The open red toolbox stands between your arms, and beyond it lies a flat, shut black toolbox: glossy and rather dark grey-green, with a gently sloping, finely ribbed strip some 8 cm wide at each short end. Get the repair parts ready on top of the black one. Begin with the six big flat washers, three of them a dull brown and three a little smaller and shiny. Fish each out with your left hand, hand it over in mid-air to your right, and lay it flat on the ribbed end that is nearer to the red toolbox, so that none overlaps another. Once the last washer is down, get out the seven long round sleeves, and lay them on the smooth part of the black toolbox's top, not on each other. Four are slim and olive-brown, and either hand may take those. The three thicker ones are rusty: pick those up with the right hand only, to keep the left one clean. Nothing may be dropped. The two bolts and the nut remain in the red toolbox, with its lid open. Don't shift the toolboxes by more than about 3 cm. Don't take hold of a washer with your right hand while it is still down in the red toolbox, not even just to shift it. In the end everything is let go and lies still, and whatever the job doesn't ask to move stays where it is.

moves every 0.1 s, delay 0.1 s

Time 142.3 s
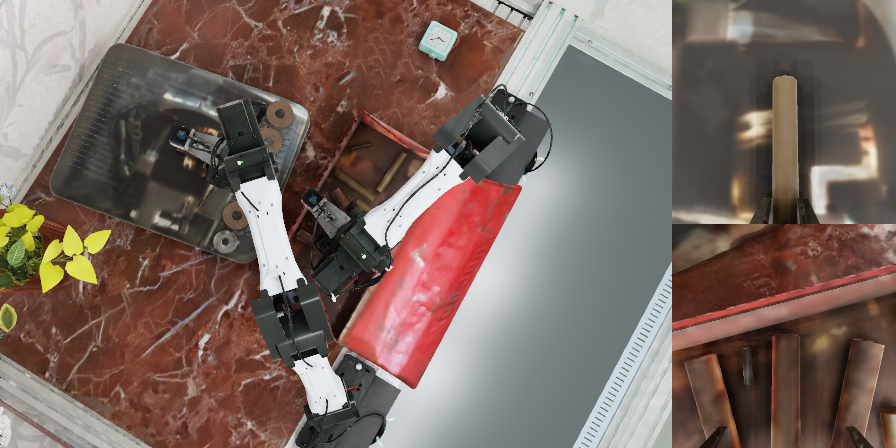C584 R495812281470591530571500570062 L439796311447583520537501593013

R500500500500500500471
R500500500500500500485
hold
hold
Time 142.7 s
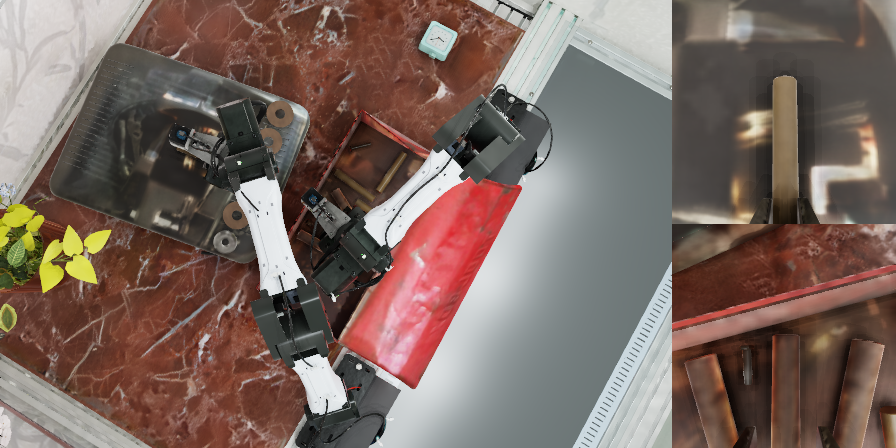C584 R495812281470591530571500570033 L439796311447583520537502593013

hold
R500502500
R500504500
R500508500
R500511501
R500510501
R500509501
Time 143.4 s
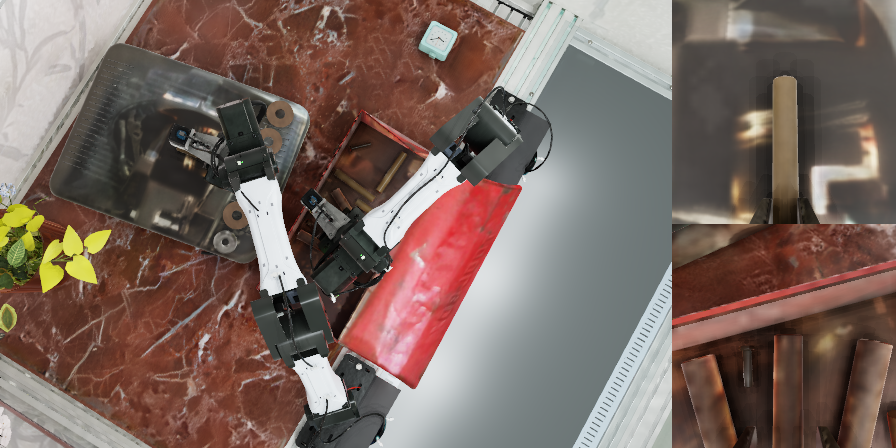C584 R495814281470591530571500570033 L439796311447583520537502593013

R499509501
R500509502
R500508502500501500500 L500503500
R500507502 L500506500
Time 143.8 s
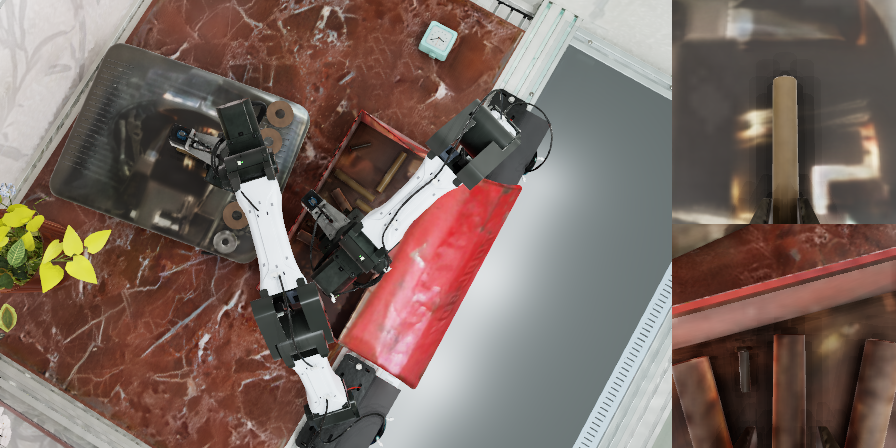C584 R495817281470591530571500570033 L439796311448583520537502593013

R500506502 L500507500
R500504502 L500504501
R500503502 L500502501
R500502502
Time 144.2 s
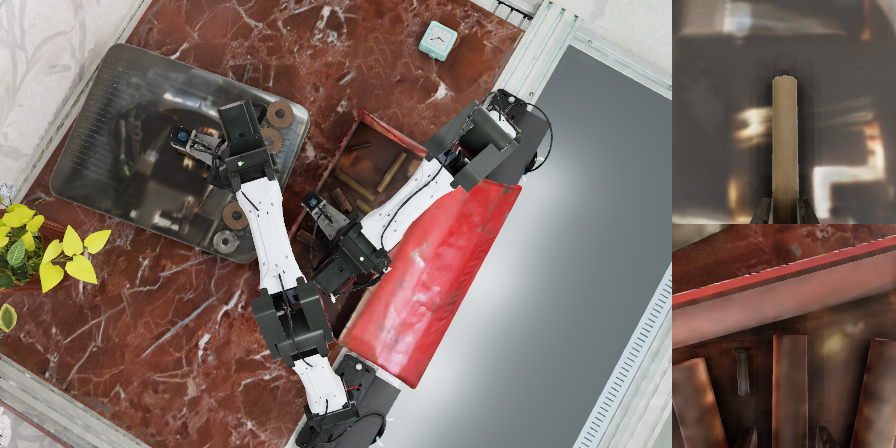C584 R495818281470591530571501570033 L439797311447583520537502593013

R500501502
R500501503
R501501503
R501501502
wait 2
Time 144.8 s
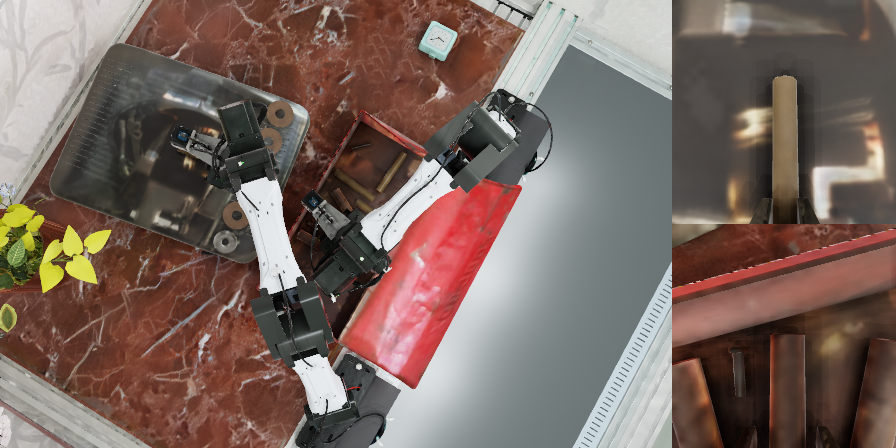C584 R495818281470591530571500570033 L439797311447583520537502593013

hold
R500500500500500500468 L500502500501500500514
R500500500500500500468 L500502500500500500509
R500500500499500500485 L500501500500501500507
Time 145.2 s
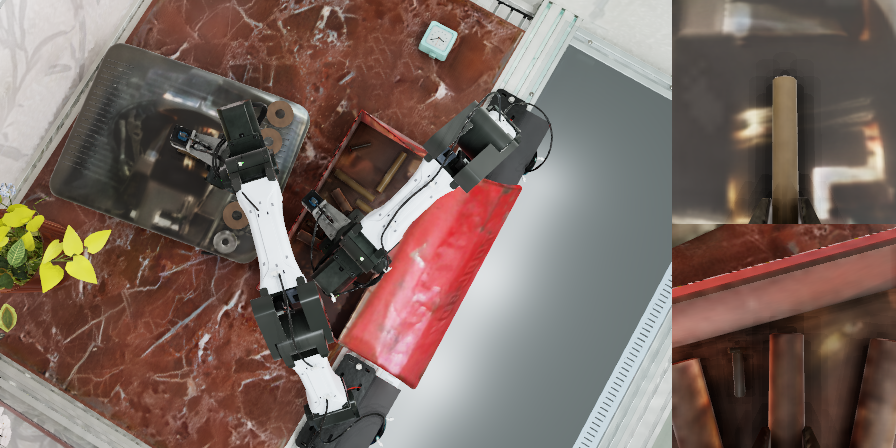C584 R495818281470591530571500570017 L439798311447583520537501593023

R500499500499500500485 L500498501
R500500500499500500485
hold
hold
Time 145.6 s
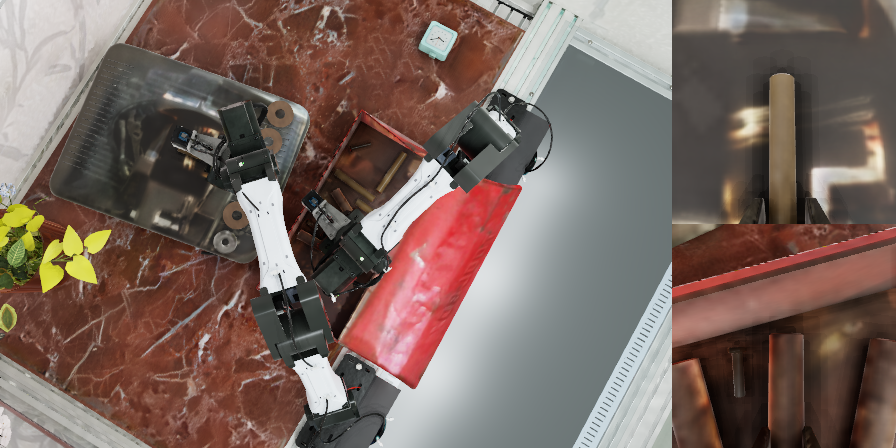C584 R495818281470591530571500570017 L439798311448583521538501593022

hold
hold
hold
hold
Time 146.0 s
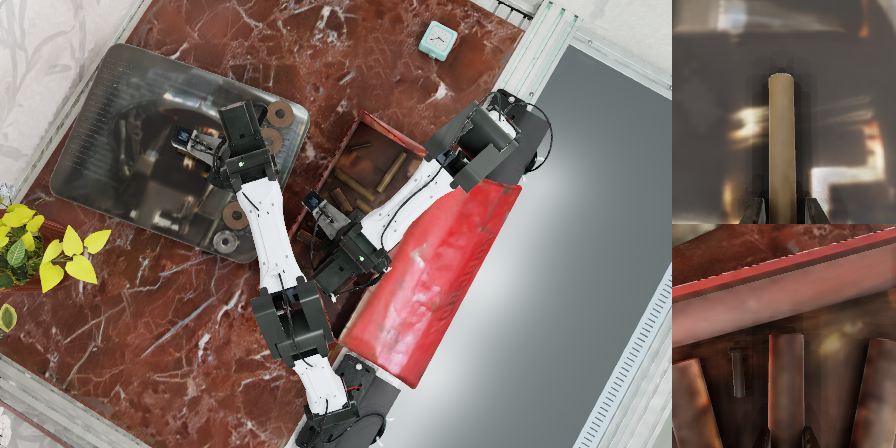C584 R495818281470591530571500570017 L439798311448583521538501592022

hold
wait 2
R499495499 L500492500501499500510
R497491498 L500485500501499500510
R497485498 L501473496501502500506
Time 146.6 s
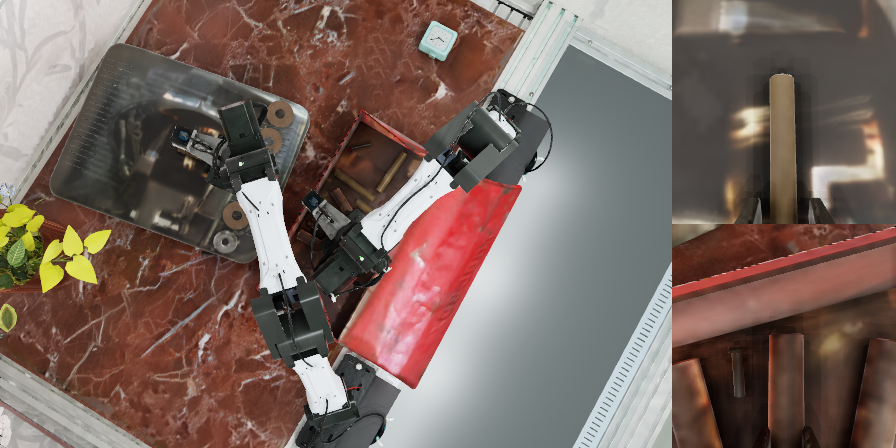C584 R495818281470591530571500570017 L439797311448583520538501592031

R497478497 L502465491500505500500
R499470496 L506464477500509500500
R500463496 L507460466502511500500
R506453496500499501490 L507464457503513501500
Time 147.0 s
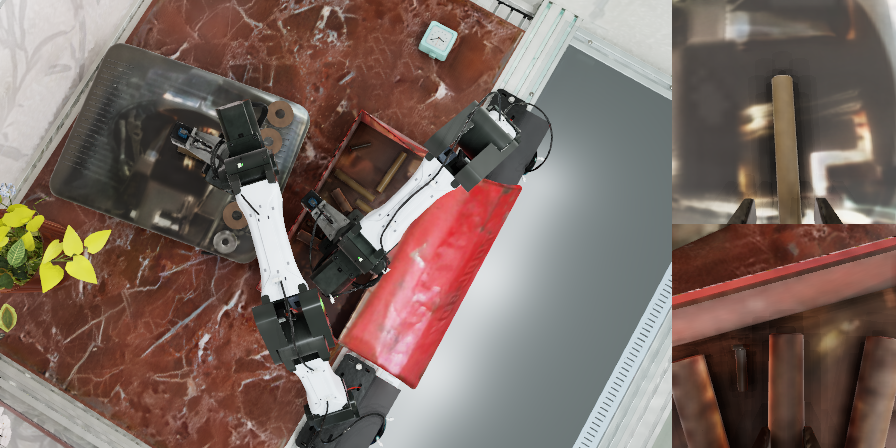C584 R495815281472591530572499570017 L441791307450584522545504589031

R510444497499498502490 L505472457504514501500
R509452497 L503483473504512501500
R508452506500498502490 L504489476504513501500
R505454515501497501490 L505491476504514501500
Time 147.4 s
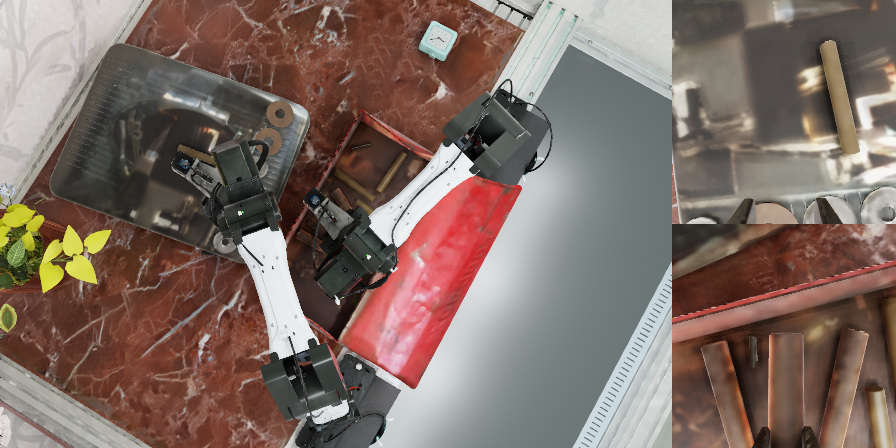C584 R497804280471591529571500571017 L443785294454584528555503583031

R503456518501497501490 L506492473504513501500
R497457524500495501490 L506487471505515501500
R491460531500495501490 L507486470506517502500
R490465532500494501490 L507489469505517501500
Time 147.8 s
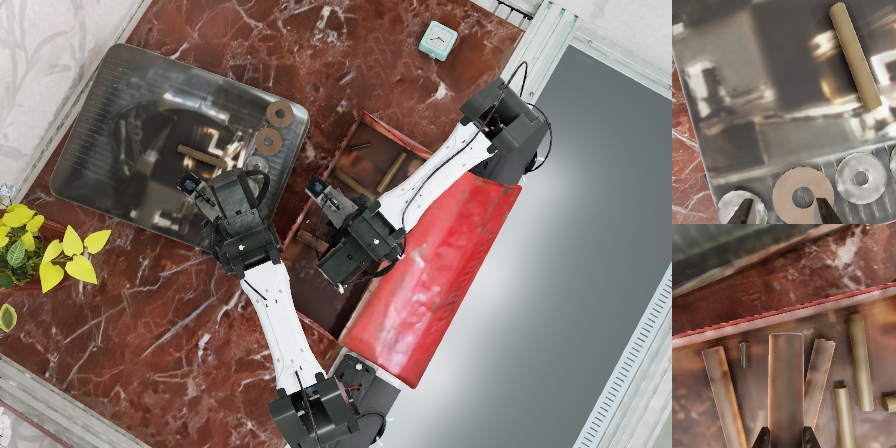C584 R497795287470591528569500572017 L445784282459585533566503575031

R489469534500492501490 L512490469505519501500
R490473535501491501490 L517492471505521501500
R491478532501491500490 L519495474504520501500
R487479533500491501490 L526497481504520501500
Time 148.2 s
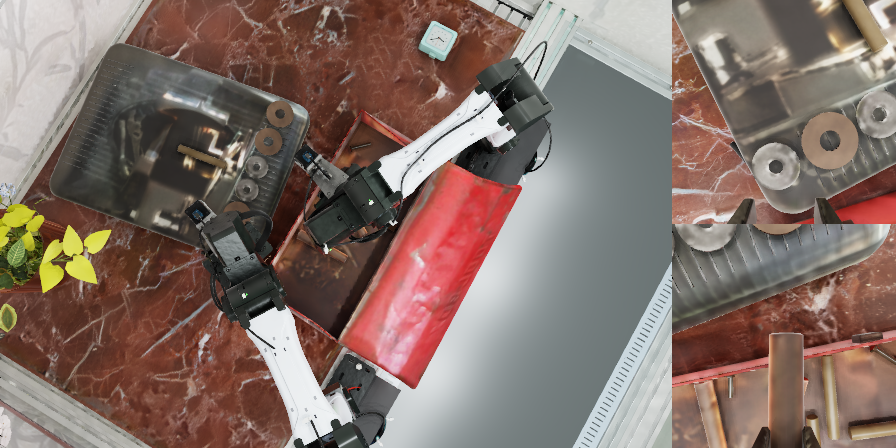C584 R494789299470591528567499574017 L449783271466585541578501563031

R483479532500489502490 L533500487504521501500
R484480529499490503490 L534503490503519500500
R479478527499489503490 L536504500503520500500
R474478525499489503490 L540505510503521500500
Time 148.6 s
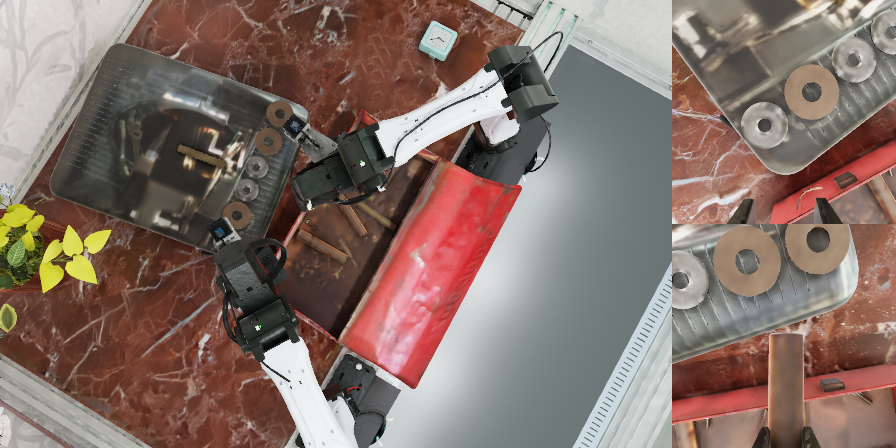C584 R490786311470592527563498578017 L457783266472584547587501549031

R473478521499489504490 L537507512502519500500
R464475519499489505490 L536507516503519500500
R458477515499488505490 L534504521504518500500
R459480511499489504490 L531503522505517500500
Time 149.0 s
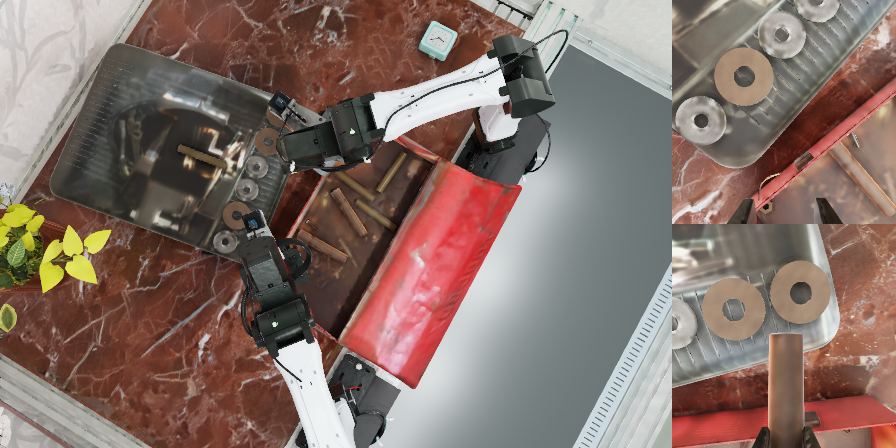C584 R483782319469592524558498582017 L469786270483585550595501530031

R456483509499490504490 L532506524504518500500
R454484505499490504490 L533507526504519500500
R458484502499491504490 L530506524504517499500
R460486501500492503490 L532505525505518499500
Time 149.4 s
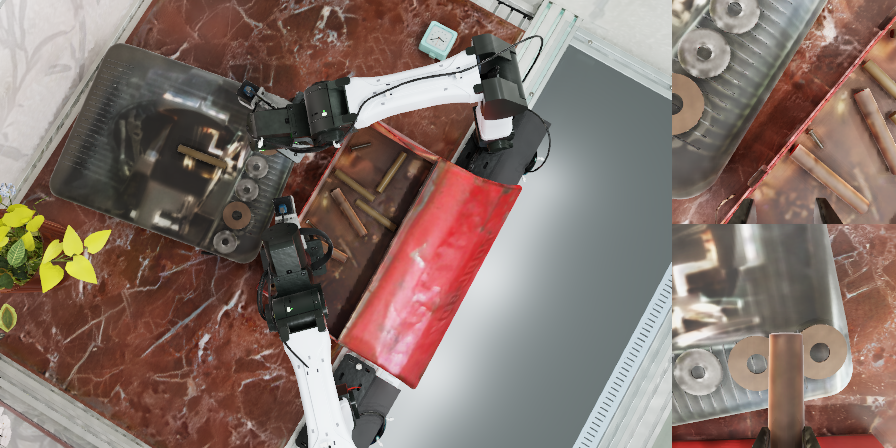C584 R471780323467592521552499585017 L479789276493586551599501512031

R461487499500492503490 L534503528506518499500
R465487498500493503490 L532501527506517499500
R467488498500493503490 L534500529506518499500
R469489497500494502490 L535497532507518499500
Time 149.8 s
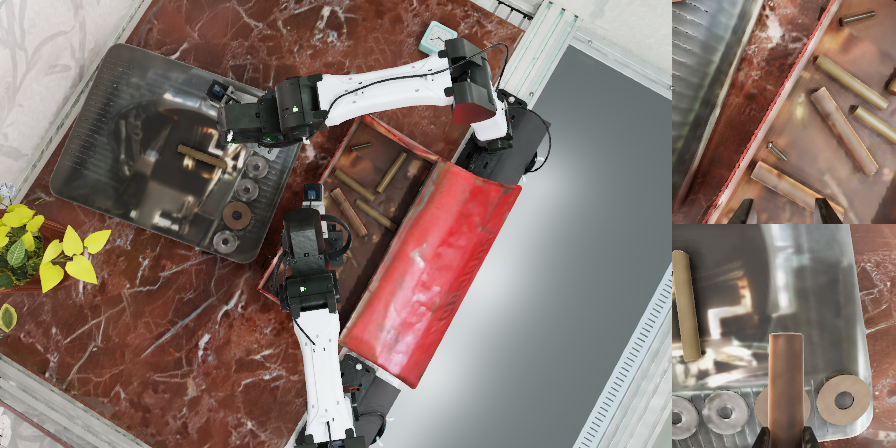C584 R460780323466592520547499588017 L489794281502586550600500495031

R470489497499495502490 L534495531508517499500
R470491497499495502490 L536497531507518498500
R473493498499495502490 L537498531507518498500
R473493498500495502490 L538498532506518498500
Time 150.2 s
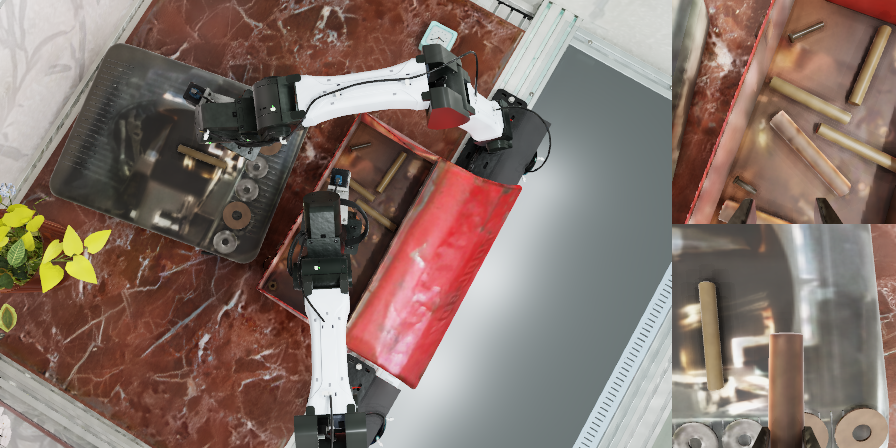C584 R451779322465592518544499590017 L499796289511586549597500477031

R471498498500495504490 L540500532506518498500
R468502498500495505490 L539502531506517498500
R466506498499495506490 L540504531506517497500
R469510498499496506490 L538511528506517497500
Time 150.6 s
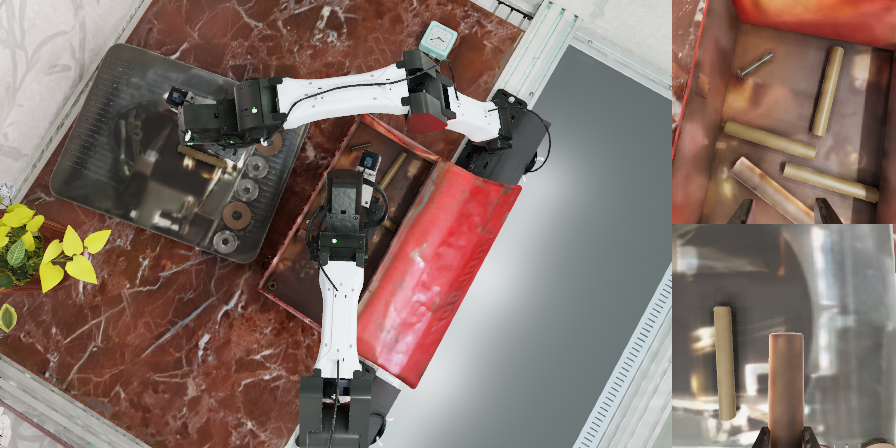C584 R444783322465592517540499592017 L511800297520586547592500461031

R474512498499496505490 L535515526506516497500
R480511498499496504490 L530516523506514497500
R483507498499497504490 L523509519506510497500
R486507499499498503490 L517506515507508497500
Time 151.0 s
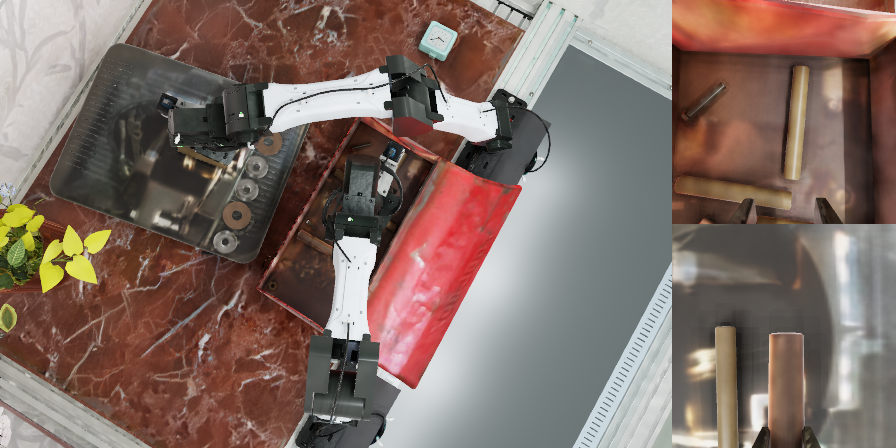C584 R440789321465592516538499592017 L519808302526587542586499449031

R488507499499498503490 L512504513507506497500
R489507499499499503490 L510506511506506497500
R490507499499499503490 L509510507504505497500
R491505499499499504490 L509509504504504497500
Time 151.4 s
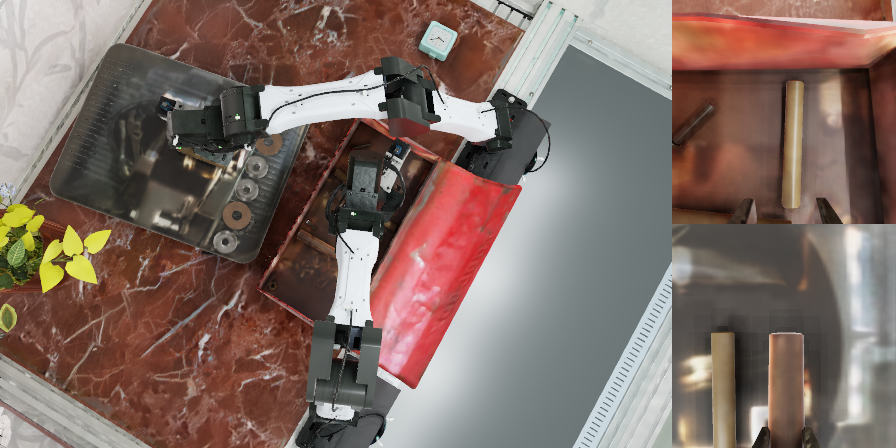C584 R440792321465592515538499593017 L520811304528585544584500446031

R491504499499499504490 L508508503504503497500
R491502499499499504490 L507508501503503497500
R489497499499499505490 L507509501502503497500
R489497499499499506490 L506510500502502497500
